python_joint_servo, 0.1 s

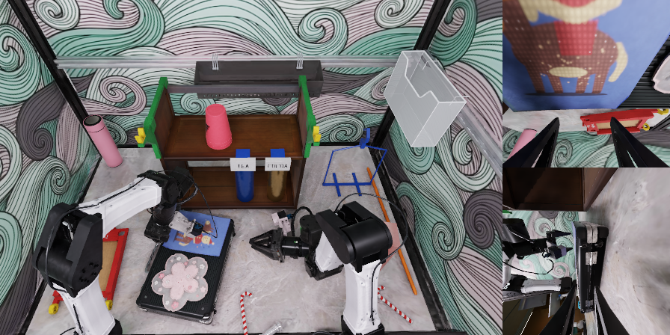R joints 20 117 24 69 -59 70, 272 -61 63, 18 96 -20, -4 -20 -98, 26. L joints -24 105 75 -64 -17 77, 309 221 88, 6 29 -96, -98 20 0, 70. Camera -127 -54 880, 65 0 -76, -1 -100 -1
right.servo_j([0.345, 2.039, 0.424, 1.200, -1.025, 1.226])
right.gripper.move(0.026)
left.servo_j([-0.416, 1.837, 1.310, -1.114, -0.291, 1.347])
left.gripper.move(0.070)

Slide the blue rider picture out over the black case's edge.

right.servo_j([0.345, 2.039, 0.424, 1.197, -1.025, 1.226])
left.servo_j([-0.417, 1.847, 1.271, -1.053, -0.287, 1.338])
